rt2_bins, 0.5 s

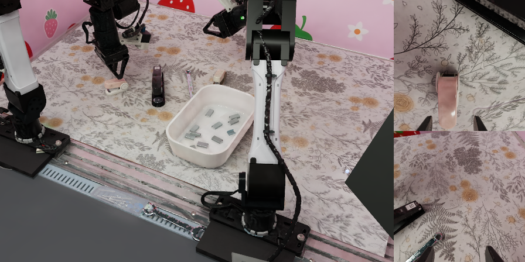R 474 26 150, 9 84 -54, 99 -14 -7, 49. L 266 222 72, 4 -6 -100, -54 -84 3, 40. Camera -535 -444 795, 65 34 -69, 45 -89 -2

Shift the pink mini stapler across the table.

0 128 128 128 128 129 129 128 129 128 128 128 127 127 149
